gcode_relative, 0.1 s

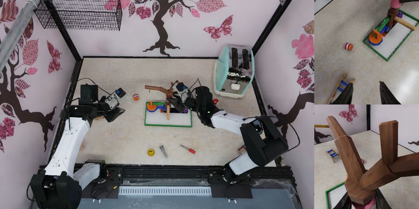R 348 -27 160, 50 81 -30, 85 -53 -2, 35. L 271 212 186, 48 -48 -73, -77 -64 -8, 41. Camera -120 42 918, 49 0 -87, 0 -100 0

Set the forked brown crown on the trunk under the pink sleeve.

T1 G91 G1 X0.0 Y0.0 Z0.0 A0.0 B0.0 C0.0 S30.0
T2 G91 G1 X0.0 Y0.0 Z0.0 A0.0 B0.0 C0.0 S41.1
